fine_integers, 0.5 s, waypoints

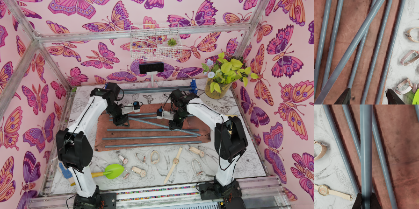R 319 -102 101, -6 33 -94, 92 -34 -18, 12. L 350 134 151, -6 -37 -93, -97 -20 14, 49. Camera -97 1 943, 56 -4 -83, -8 -100 -1
31894,-10204,10084,-23341,-15810,-1951,1192,35012,13411,15062,21834,-17400,2735,4949

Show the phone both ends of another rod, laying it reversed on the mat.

29202,-6248,13610,-24016,-5768,-3834,0,35217,6031,18815,24446,-7089,4719,4966
